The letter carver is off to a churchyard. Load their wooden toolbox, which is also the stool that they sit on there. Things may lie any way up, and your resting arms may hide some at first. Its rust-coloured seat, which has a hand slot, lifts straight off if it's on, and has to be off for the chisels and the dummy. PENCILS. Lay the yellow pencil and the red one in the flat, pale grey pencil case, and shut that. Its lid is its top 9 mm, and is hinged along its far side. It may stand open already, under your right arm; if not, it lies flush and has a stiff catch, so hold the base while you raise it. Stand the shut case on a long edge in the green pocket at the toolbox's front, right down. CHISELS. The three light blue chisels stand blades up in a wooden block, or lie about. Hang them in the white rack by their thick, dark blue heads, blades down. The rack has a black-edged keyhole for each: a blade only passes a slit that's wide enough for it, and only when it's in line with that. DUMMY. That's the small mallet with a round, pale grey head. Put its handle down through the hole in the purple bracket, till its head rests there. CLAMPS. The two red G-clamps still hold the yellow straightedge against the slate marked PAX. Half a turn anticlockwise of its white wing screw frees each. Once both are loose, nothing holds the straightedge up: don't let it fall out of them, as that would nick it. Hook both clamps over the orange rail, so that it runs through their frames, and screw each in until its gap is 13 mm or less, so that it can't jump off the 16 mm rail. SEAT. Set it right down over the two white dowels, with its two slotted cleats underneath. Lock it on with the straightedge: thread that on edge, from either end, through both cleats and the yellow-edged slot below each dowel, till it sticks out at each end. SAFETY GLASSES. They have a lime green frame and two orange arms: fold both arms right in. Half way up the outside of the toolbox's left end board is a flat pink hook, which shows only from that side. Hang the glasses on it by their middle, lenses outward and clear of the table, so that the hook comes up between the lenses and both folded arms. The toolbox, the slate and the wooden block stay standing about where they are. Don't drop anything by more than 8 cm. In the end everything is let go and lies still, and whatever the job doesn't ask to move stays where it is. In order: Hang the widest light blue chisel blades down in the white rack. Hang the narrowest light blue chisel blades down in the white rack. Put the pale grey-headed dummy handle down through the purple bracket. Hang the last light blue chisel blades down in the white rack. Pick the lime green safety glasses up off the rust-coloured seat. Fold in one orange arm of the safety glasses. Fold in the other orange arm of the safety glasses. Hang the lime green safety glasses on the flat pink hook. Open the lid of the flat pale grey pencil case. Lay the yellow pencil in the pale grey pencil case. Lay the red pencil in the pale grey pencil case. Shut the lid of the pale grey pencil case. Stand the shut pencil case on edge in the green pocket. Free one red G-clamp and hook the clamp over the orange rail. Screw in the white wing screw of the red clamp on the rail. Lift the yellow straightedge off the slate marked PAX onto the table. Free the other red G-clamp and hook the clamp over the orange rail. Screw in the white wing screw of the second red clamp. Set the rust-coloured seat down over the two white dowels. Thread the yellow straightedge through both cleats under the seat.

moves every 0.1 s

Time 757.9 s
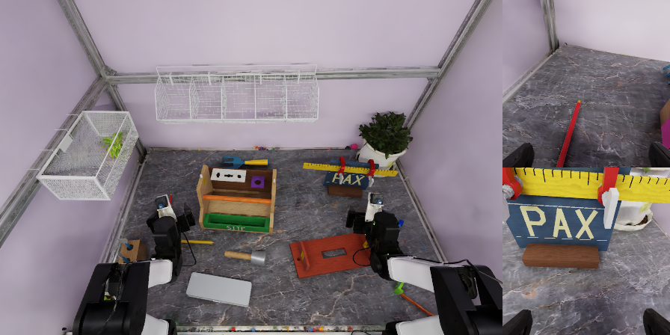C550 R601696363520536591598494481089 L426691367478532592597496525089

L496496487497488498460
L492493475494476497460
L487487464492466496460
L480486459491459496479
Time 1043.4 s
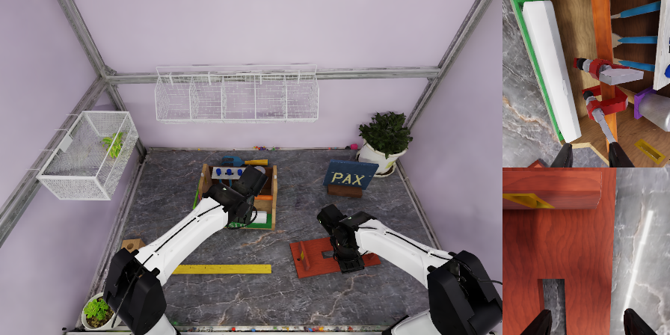C550 R572706321528596502511499401058 L491674357506585553519447583027

hold
hold
R501505500 L499499504494497499500
R501509500499500499500 L498498509487494498500
R501514500 L498498511481492497500
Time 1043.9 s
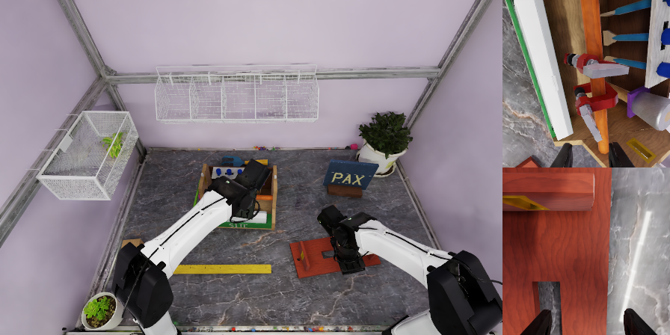C550 R573706320529596501511497401058 L493671361506586551515449585027

R500517503 L495503505476492497500
R499521503 L492512495478493498500
R498520504 L492517488482496499500
R498517505 L493518484486497499500
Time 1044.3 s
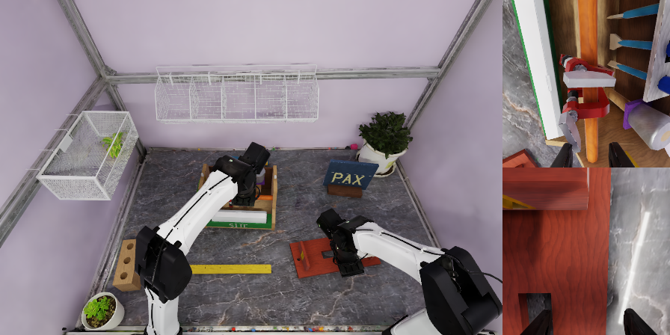C550 R573711320529596500511496401058 L493672364504592538509462592027

R497512506 L495515489490498499500
R497511506 L496514494493498498500
R497510506 L497514496495498499500
R497510506 L497513496495499499500
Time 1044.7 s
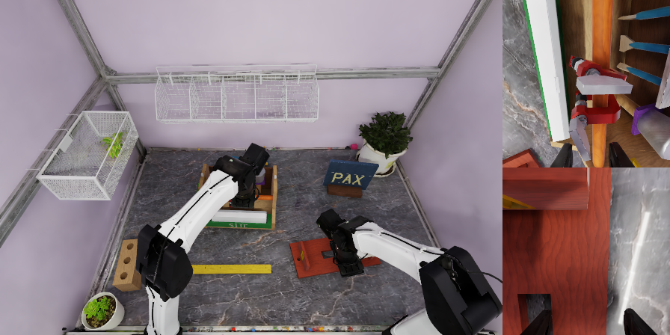C550 R573711320529596500511496401058 L492673364504593535507464593027

R497510506 L497514496495499499500
R497510506 L497516496495499499500
R497510506 L496516496495499499500
R497510506 L496514495495499500500
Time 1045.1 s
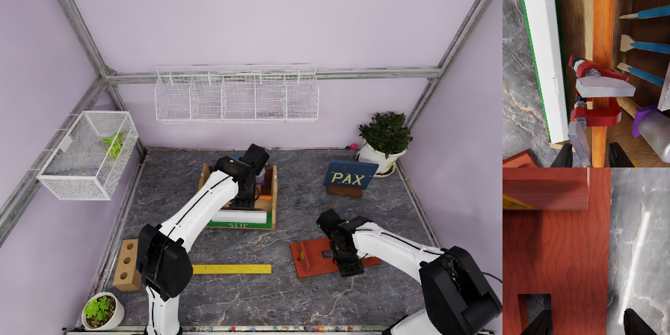C550 R573711320529596500511496401058 L492674364504593535507464593027

R497510506 L496512495495499500500
R497510506 L496511495495499500500
R497510506 L496511495495499500500
R497511506 L496510495495500500500
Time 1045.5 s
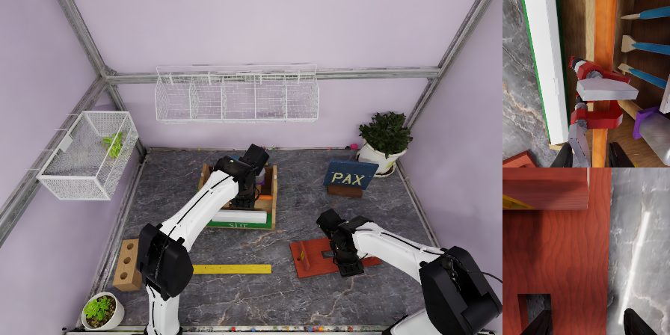C550 R573711320529596500511496401058 L492675364504594535506465594027

R497511506 L497509495496500500500
R497510506 L498507495497500500500
R497510506 L499505496
R497510506 L500501498
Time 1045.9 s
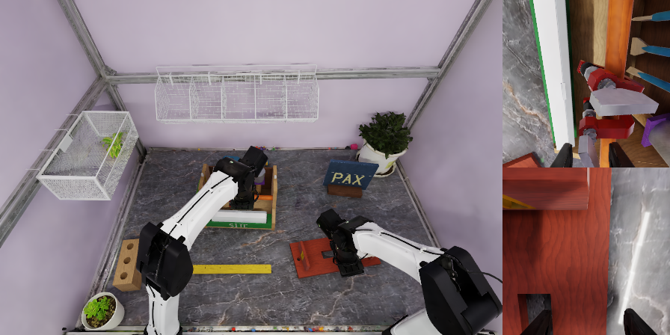C550 R573711320529596500511496401058 L492677363504595532506468595027

R497510506 L500499499
R497510506
R497510506
R497505506501500500506 L499499499500500500472
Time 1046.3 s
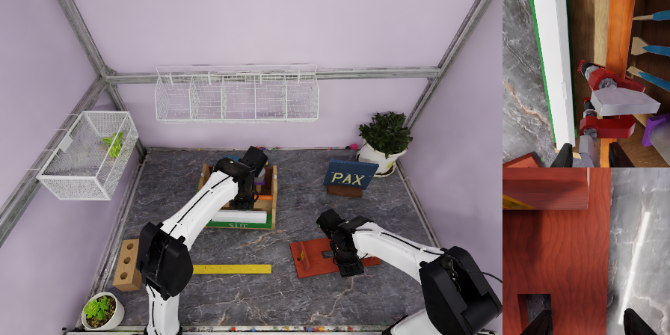C550 R573711319529596500511496401059 L492677363504595531506468595019

R497500507502500501506 L499499499500500500472
R497500508 L499499499500500500490
R496498510 L499500499499500500495
R496497510 L499500498499500500495
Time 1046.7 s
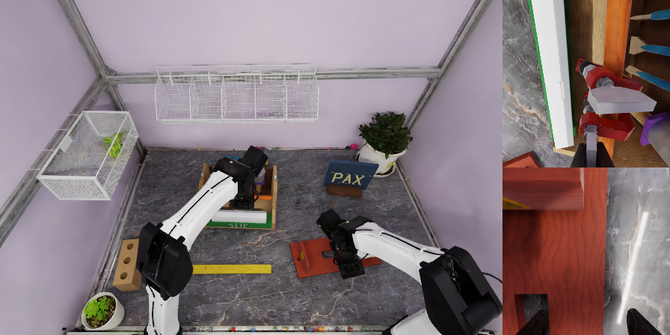C550 R573710319529596499511495401063 L492677363505595532506468594005

R496498511 L499500498499500500495
R496498511
R496501511
R496503511
R495506510
R496508508502499500500
R496509506
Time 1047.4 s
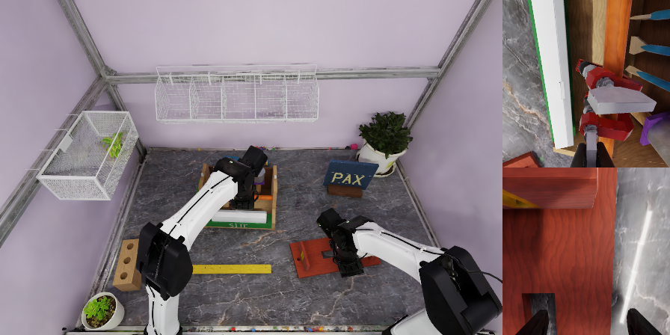C550 R573711321529596501511497401063 L492677363505595532506468594005

R497510503
R498509502
R499507502
R499506502
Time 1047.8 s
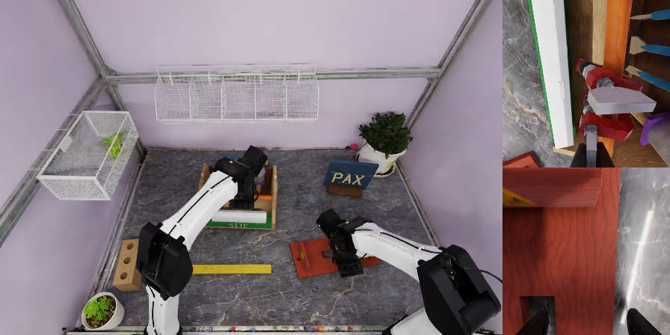C550 R573712321528596501511498401063 L492677363505595532506468594005

R498506502
R498506502
R499505502
R500502501
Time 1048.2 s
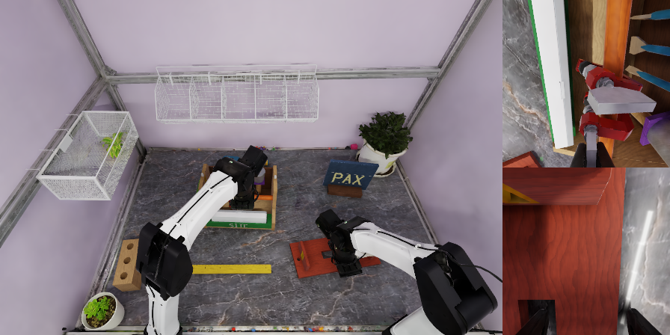C550 R573713321529596501511497401063 L492677363505595532506468594005

hold
hold
hold
R500500500500500500467 L500500500500519507495
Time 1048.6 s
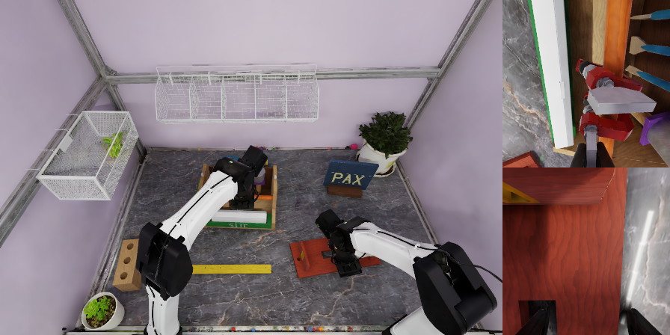C550 R573713321529596501511497401056 L492677363505595532507468594005

R500500500500500500467 L500499501501537513495
R500500500500500500482 L500499502501553519495
R500500500500500500487 L500498503501561522495
R500500500500500500487 L501498504501566523495
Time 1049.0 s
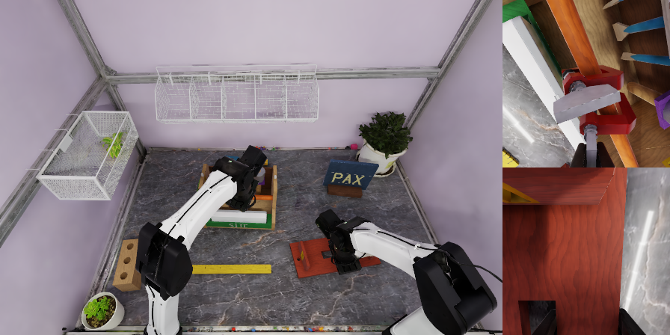C550 R573713321529596501511497401045 L489677364504595530551472581005

R500500500500500500487 L503499504502568523495
L504500504502570523495
L505500505502570523495
L505500506503570523495
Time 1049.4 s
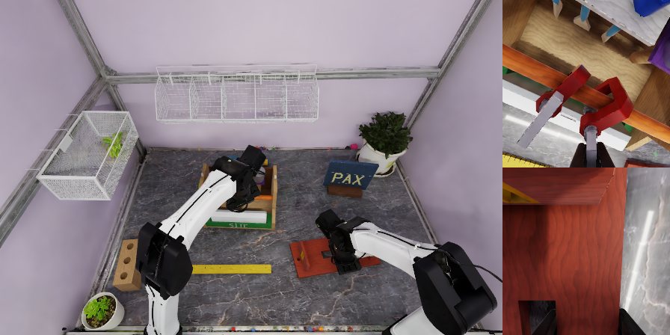C550 R573713321529596501511497401045 L488676365502596528594488533005

L506500507503571522495
L506500508503571522495
L506501507503571522495
L507500507503552516495
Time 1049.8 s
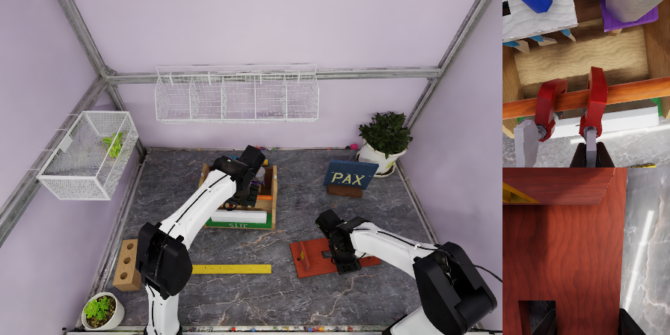C550 R573713321529596501511497401045 L487676366501596527595508470005

L507500508503533510495
L507500508503518505495
L506500508503510502495
L506500508503506501495
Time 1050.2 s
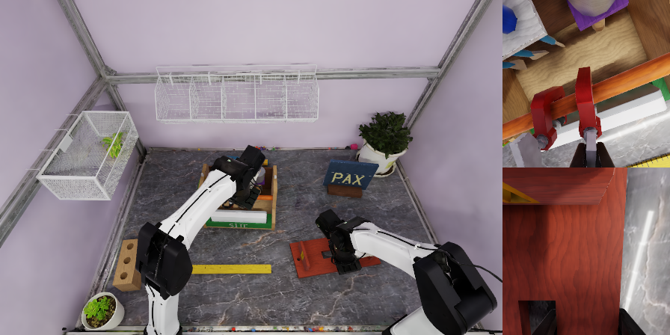C550 R573713321529596501511497401045 L487676367500596527587513452005

L506500508503504500495
L506500508503502500495
L505499508503501499495
L505497507503500499495
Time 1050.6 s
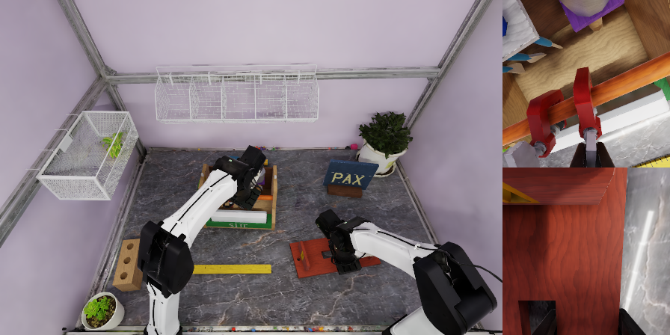C550 R573713321529596501511497401045 L488677367500597526585514450005

L505496506503500498495
L504496505503499498495
L504497504503499498495
L503497503
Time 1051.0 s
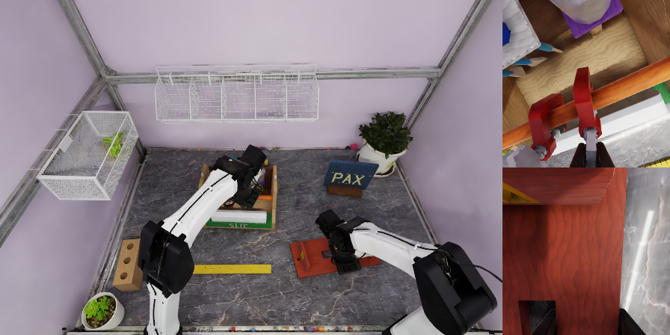C550 R573713321529596501511497401045 L488676368500596527585514450005

L502498502
L501498502
L501498502
L501498502
L501498502
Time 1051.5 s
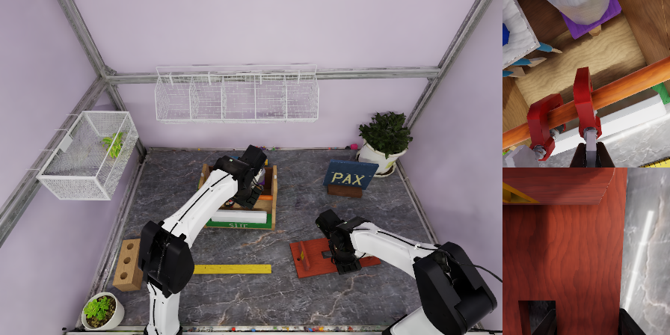C550 R573713321529596501511497401045 L489676368501596527585514450005

L501498502
L501498502
L500498502
L500498502
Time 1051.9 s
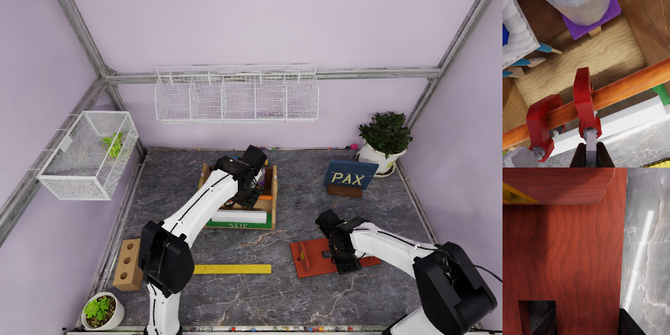C550 R573713321529596501511497401045 L489676368501596528586514450005

L500498502
L500498501
L500498501
R500489500 L500498501501500500540
R500479500 L500498501501500500540
R498467501502499501490 L500488495500500499539
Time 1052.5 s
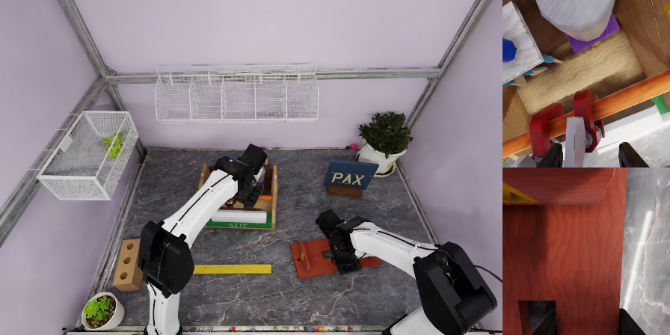C550 R573712320529596499511496401045 L490676371503595531586513451046

R496456502505498503490 L499479484496500500513
R490451507512495508490 L502470476493497491506
R485450509517493512490 L506463471490494481500
R482456509519491514490 L509466466487492474500
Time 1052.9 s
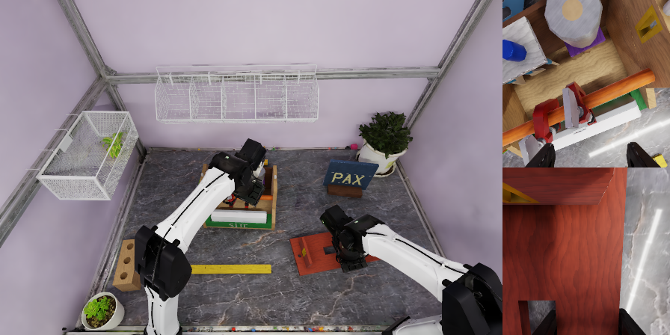C550 R571701321524597510515507401045 L492668368513594531588504453055

R479461509519490516490 L512468465485491471500
R478467508519489517490 L514474468484490469500
R476469509520489517490 L517480469483490468500
R474468512522489518490 L519487472482491467500
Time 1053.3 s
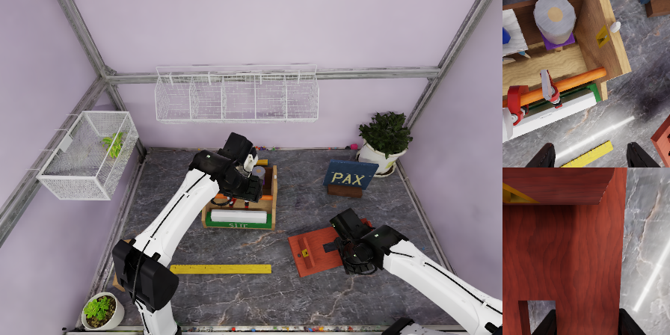C550 R568693320511596527522524405045 L495659361538589525589473463055

R471464516524489519490 L521490476483491466500
R470463519525489520490 L523490481484491466500
R468462520525488521490 L525488484485491465500
R466461521526488522490 L526485487486491464500
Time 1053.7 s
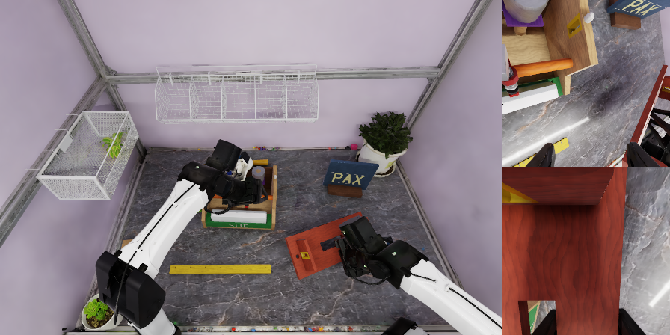C550 R564689321496590543526543413045 L500658355561576520579442479055

R464459522527487522490 L526484489487491463500
R462457523528487523490 L526482489488491463500
R461454524529487523490 L527480490489492463500
R461451525530487524490 L527477492489492463500
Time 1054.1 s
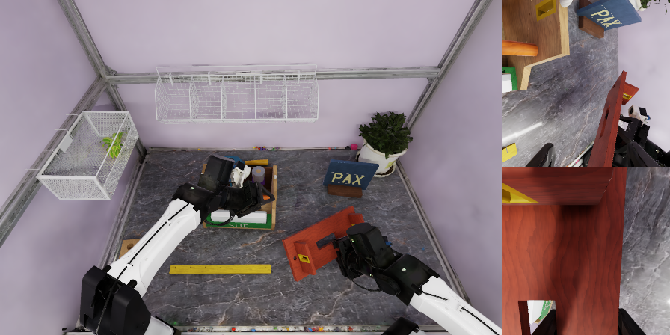C550 R559686322480581556527559424045 L506658351581555521557418495055

R460448525532487525490 L526475494490492463500
R459445525533486525490 L526475494490492463500
R458442525534486526490 L526474493491492463500
R457438524535486526490 L528471493491492463500
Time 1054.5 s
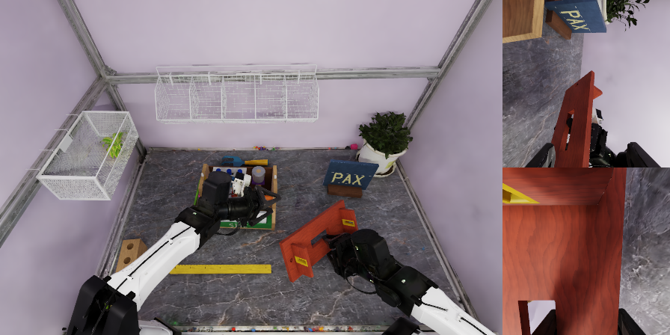C550 R552685326465567566524574437045 L514657347592529525527404511055

R458434523536486527490 L528469494492491462500
R461431521535487526490 L532469495495492470500
R464429520534487525490 L534471496497493478500
R468431517532489523490 L527478501499495487500
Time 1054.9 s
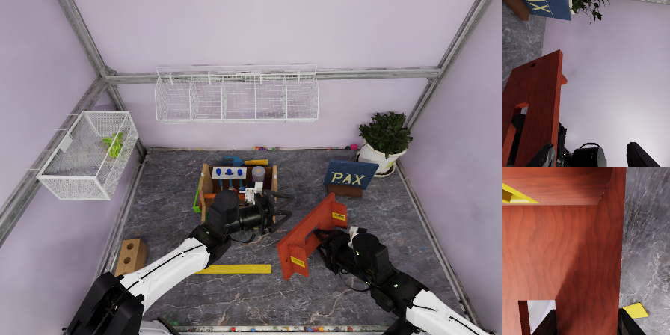C550 R546683330452550572517586452045 L525650341596505528500401516055

R472434514530490521490 L519492506498495494500
R477437511527491519490 L509501510497496498500
R479438509525492517490 L505502510498497500500
R482441507523493515490 L504502508
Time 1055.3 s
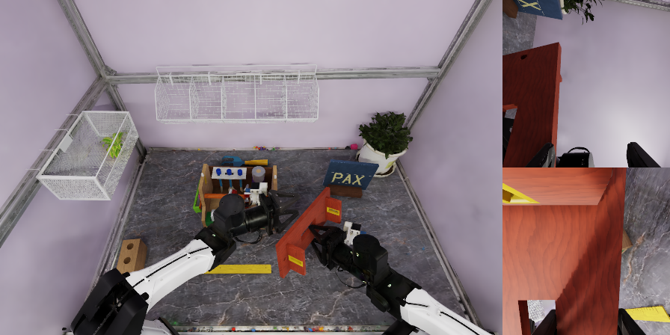C550 R542680333446539574513591461045 L527648341595501531495402518055

R486445506521494514490 L505502507
R488449504519494512490 L505503507
R489452503517495511490 L505503506
R490453503516495510490 L504504505
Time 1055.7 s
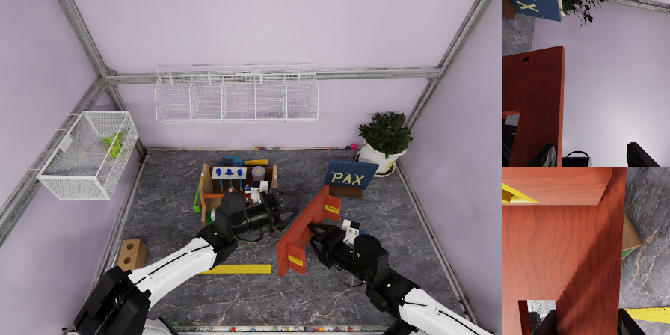C550 R541678333444536574511593464045 L528648343595501532495402518055

R491453504516496510490 L502504502
R491454504516496510490 L501504501
R493457504515497509490 L501503500
R495461505513498508490 L501503500
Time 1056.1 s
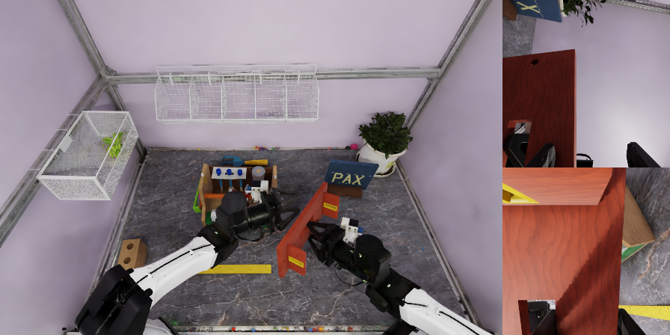C550 R539674333440529574509595470045 L529648343595501532495402518055

R497468505511500507490 L500503500
R498475504508500505490 L500502500
R499484503505501504490
R500491502502501502490
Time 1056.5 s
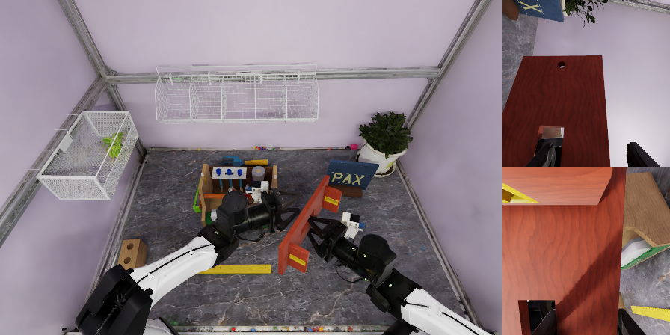C550 R538667334438520576505597478045 L529649343595502532496402519055

R500497501
R501502501
R502503501
R501504501
R500504500
R500504500
R500504500
R501503500
R500503500
R500503500
R500503500
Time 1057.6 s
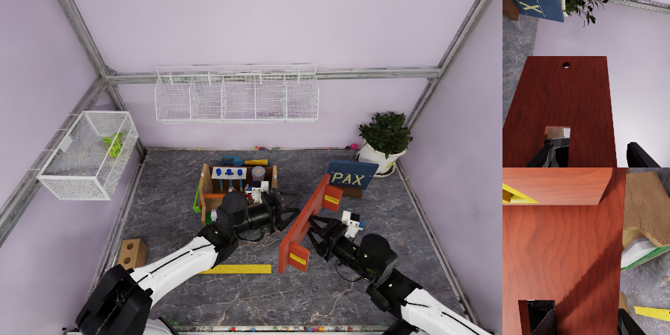C550 R538667334438519576504598478045 L529649343595502532496402518055

R500503500
R500503500
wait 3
L505500498
L510499497500499500500
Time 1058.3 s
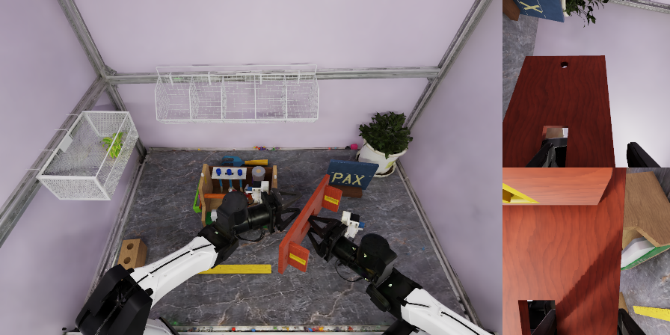C550 R538667334438520576504597478045 L529649343595503532496402519055

L514498496
L514496497
L509495499
L506495500
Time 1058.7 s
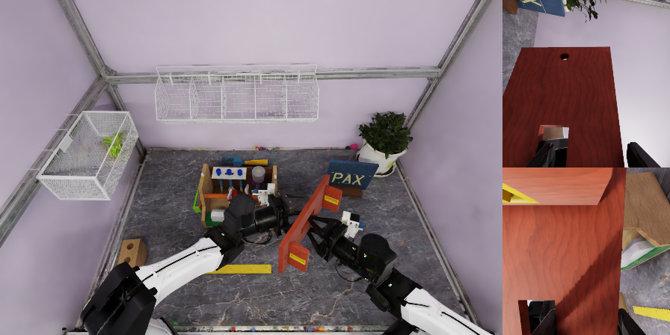C550 R538667335438520576504597478045 L533649341595503531497402519055

L506496499
L506496498
L507496498
L507496498
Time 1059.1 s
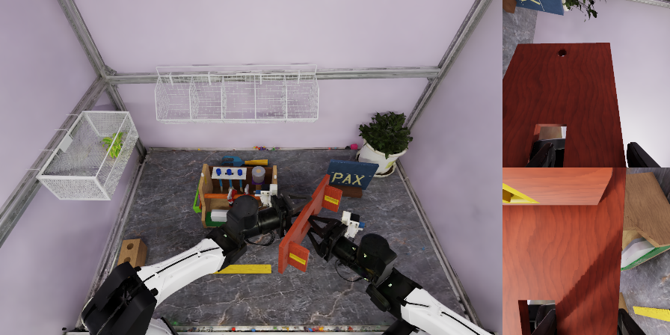C550 R538667335438520576504597478045 L535649340595502532496402518055

L506496498
L503497499
hold
L500498501
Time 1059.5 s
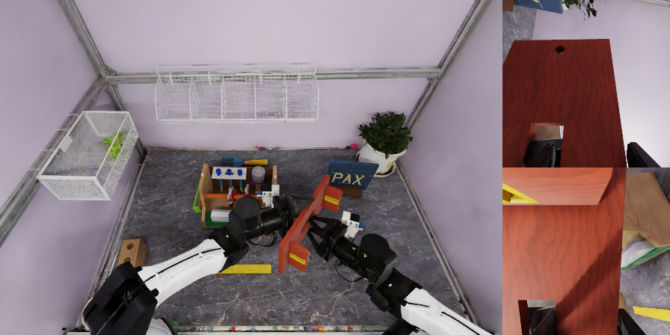C550 R538667335438520576504597478045 L536649339595502532496402518055

L501498501
L501498501
L501498500
hold
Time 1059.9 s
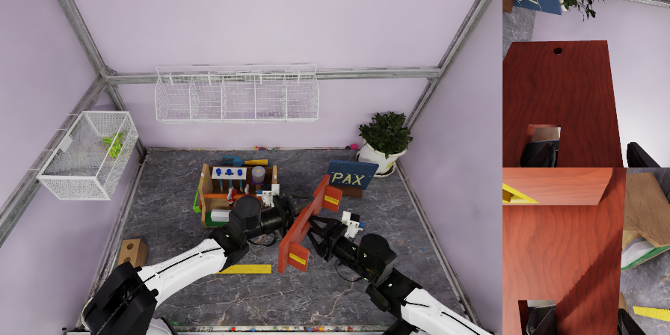C550 R538667335438520576504597478045 L536648340595502532496402518055

hold
hold
hold
L500500500500500500474
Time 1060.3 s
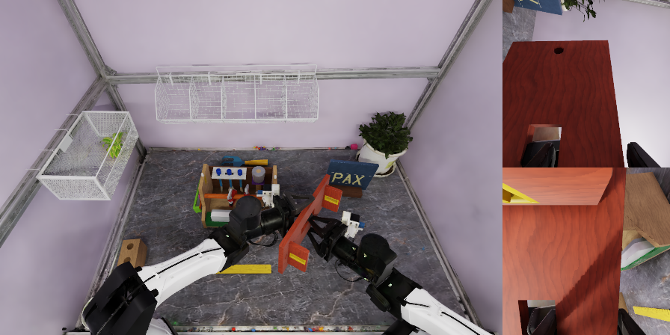C550 R538667335438520576504597478045 L536648340595503533496402518050

L500500500500500500474
L500499500500500499486
L500499500500500499486
L500499500500500499486
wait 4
R501500500500500500514
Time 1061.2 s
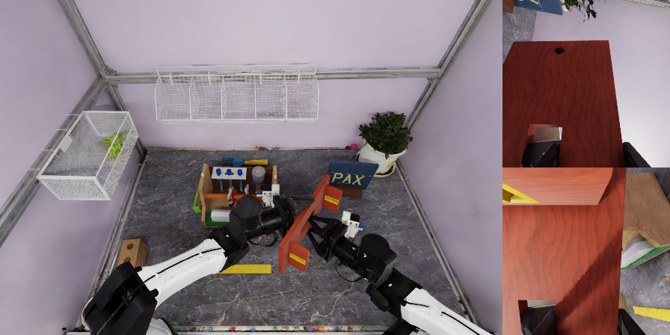C550 R538667335438520576504597478045 L536648340594503533496402518045

R501500500500500500509
R500500500500500500506
R499502499 L499497499
R499502499 L499497499
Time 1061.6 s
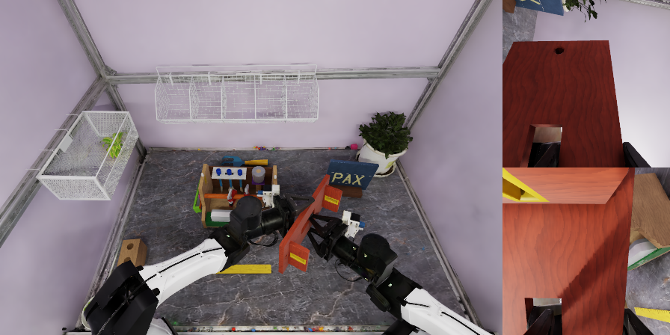C550 R538667335438519576503598478054 L536649340594503533496402519045

R500502499 L499497499
R500502499 L499498499
R506504494 L499498499
R511505490 L499498499
R510506490 L499498499
R510509489
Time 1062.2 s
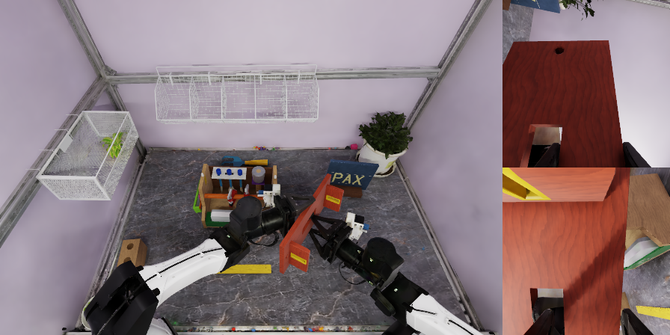C550 R540665333438517577502598480053 L537648339595501532495402519045

R509511490498500498500 L498502500
R510512489498500498500 L498503500
R509514490497500497500 L499502500
R508524491493499495500 L499496500
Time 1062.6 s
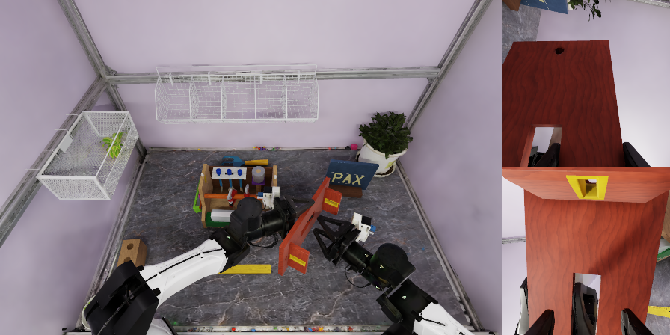C550 R542660330438510578498599486053 L537650339595504532497402520045

R507530491491499494500 L500492501
R507532491491499493500 L500491500
R506531491491499493500 L500491500
R504531494491499493500 L500492500
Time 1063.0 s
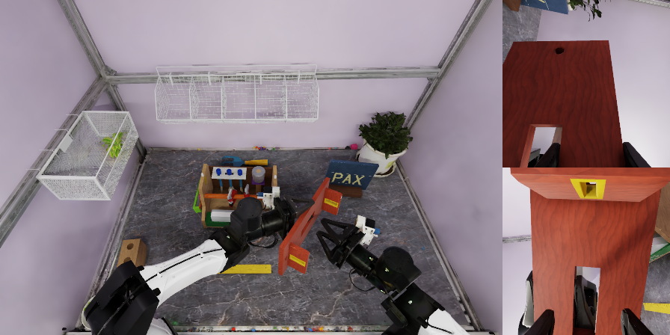C550 R544660328438510578498599486053 L537651339595504532498402520045

R503531496492499493500 L499492501
R502530497492499494500 L500492501
R501530498492500494500 L500492500
R501529498492500494500 L500492500
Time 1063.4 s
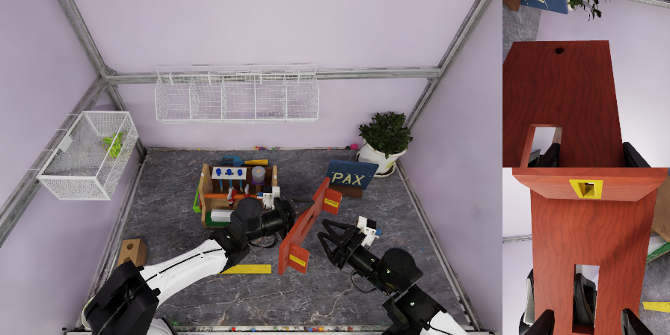C550 R544660327438511577499599485053 L537650339595504532497402520045

R501528498493500494500 L500493500
R501524499494500494500 L500493500
R501516499496500496500 L500494500
R500507500 L500495500
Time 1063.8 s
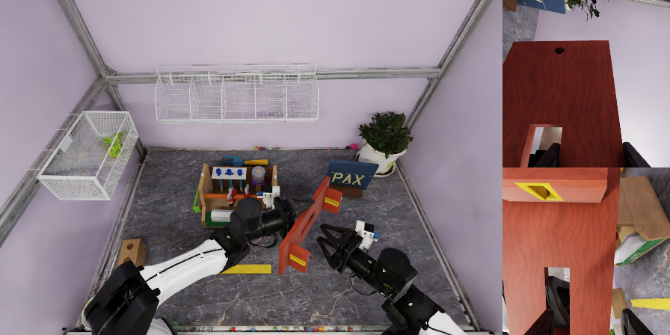C550 R545666327438518576503598479053 L537650339595503532497402519045

R500503500 L500495500
L500496500
L499496500
L500498500
